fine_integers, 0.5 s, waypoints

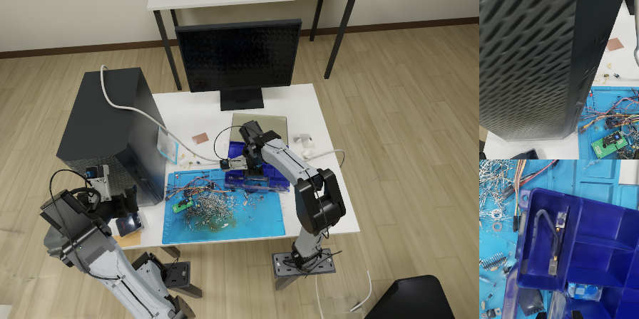R 321 -82 107, 15 27 -95, 98 5 17, 18. L 189 292 299, 84 0 -55, 0 -100 0, 92. Camera -141 -42 931, 53 -2 -85, -8 -100 -3
32108,-8225,10726,-20691,-22211,-4640,1752,18864,29241,29854,27625,67,14941,9220

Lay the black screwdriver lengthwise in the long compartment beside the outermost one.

36080,5572,9099,-18523,-22717,-5601,1866,18873,29243,29885,27621,58,14957,9220
